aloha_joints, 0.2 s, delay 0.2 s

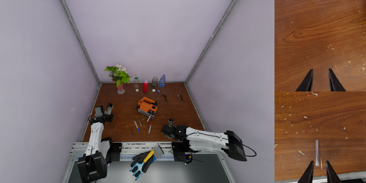R joints 68 58 28 -54 19 72, 109 -196 52, 34 -5 -94, -11 -99 1, 24. L joints 14 53 33 -38 16 24, 239 317 112, 56 -15 -82, -26 -96 0, 29. Camera -116 87 895, 63 -1 -78, -1 -100 1
[0.239, 0.917, 0.573, -0.671, 0.284, 0.422, 0.32, 1.189, 1.005, 0.487, -0.943, 0.329, 1.251, 0.26]

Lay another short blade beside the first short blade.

[0.239, 0.917, 0.573, -0.671, 0.284, 0.418, 0.33, 1.203, 1.051, 0.446, -0.826, 0.320, 1.261, 0.26]
